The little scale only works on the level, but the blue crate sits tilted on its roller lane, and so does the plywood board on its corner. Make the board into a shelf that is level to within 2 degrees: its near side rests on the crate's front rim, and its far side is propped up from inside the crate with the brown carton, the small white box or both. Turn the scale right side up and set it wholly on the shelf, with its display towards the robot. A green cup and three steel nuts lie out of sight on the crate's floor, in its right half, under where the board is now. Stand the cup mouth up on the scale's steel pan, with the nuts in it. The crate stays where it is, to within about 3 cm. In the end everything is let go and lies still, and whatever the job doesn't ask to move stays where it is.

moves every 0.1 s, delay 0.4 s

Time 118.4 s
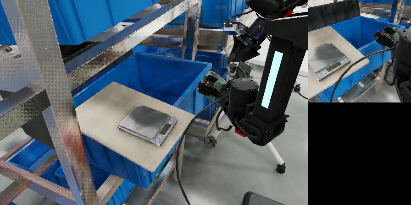C538 R563591424443580484441446441042 L547601411483510598412454489069

R511491510506492506500 L479482484505488491500
R507491509505494505500 L481486486505489492500
R503495502503496503500 L478489485504489492500
R501498498 L476489482505489491500
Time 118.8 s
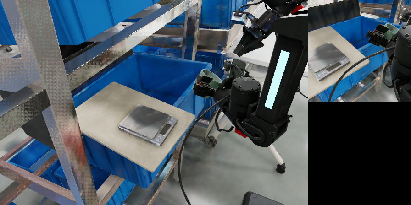C538 R569588430438577485452447430047 L541596406473507596411461477069

R501498498 L476488483505489492500
R500498498 L475492482504489492500
R500498498 L473494480504489491500
R500498498 L471494479504489491500
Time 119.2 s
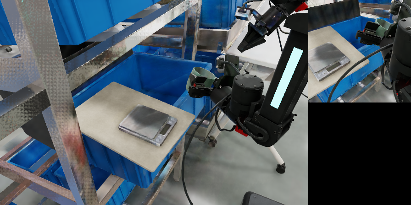C538 R571587433436575486457449425047 L533590400459504591412472462069

R499498499 L469495479504489492500
L469497479505490493500
L467498478505490493500
L478498486503493495500
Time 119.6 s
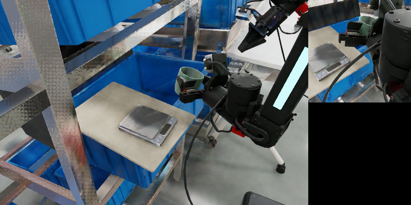C538 R571586433436575485457449425047 L522587392446504584417483447069

L478499486503493495500
L475499484504493494500
L467499478504491494500
L477500485503494495500
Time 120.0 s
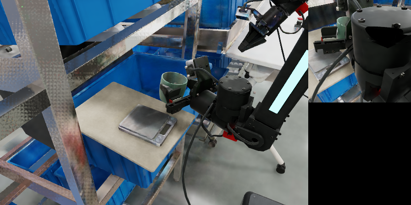C538 R571586433435575485458449425047 L511586384436504576424493436069

L479506486503494495500
L476510484503494495500
L481515486502495496500
L491518493
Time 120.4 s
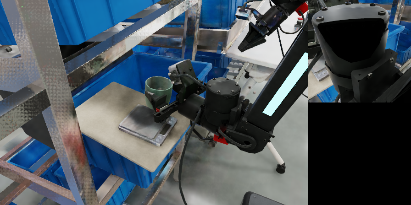C538 R571586433435575485458449425047 L501585377428506570430500428069

L499515501
L500508503
L500500503502501503500
L500498502
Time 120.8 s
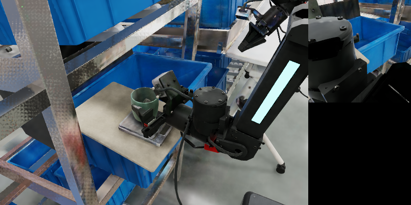C538 R571586433435575485458449425047 L495592372424509565436506424069

L500498502501501501519
L501498502500501501519
L501500502500501500513
L502505501
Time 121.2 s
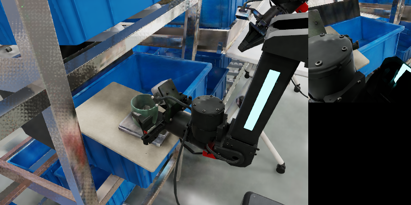C538 R571586433435575485458449425047 L495595372424508565435506424069

L501506501
L501505501
L501504501
L508500493
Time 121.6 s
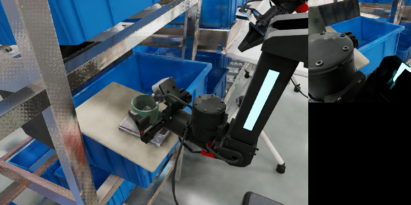C538 R571586433435575485458449425047 L494592372424505565435505424086

L516498486
L523493479499500500500
L526489476
L519491483500500500500
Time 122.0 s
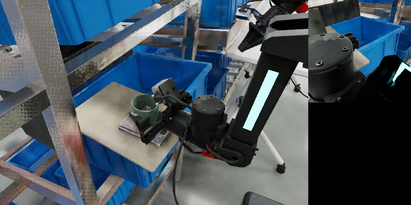C538 R571586433435575485458449425047 L496594372425507566435506425086

L516491485499500499500
L517491485
L516493484499500498500
L514496487
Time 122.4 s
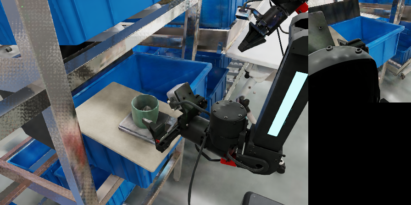C538 R571586433435575485458449425047 L504592364425508565435507424086

L510497491499500498500
L508498493
L507498494498500499500
L506498494
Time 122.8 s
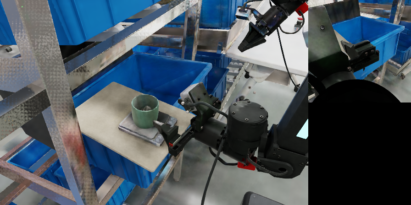C538 R571586433435575485458449425047 L510588359425510565435507424086

L505498494
L505498494499500499500
L506497495
L505498496
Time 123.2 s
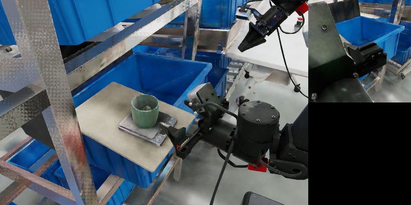C538 R571586433435575485458449425047 L513587357425511565435507424086

L503500497
hold
hold
hold
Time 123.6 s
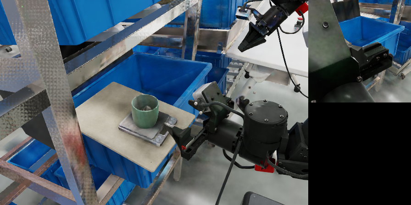C538 R571586433435575485458449425047 L515586355425512565435507424086

hold
hold
hold
hold
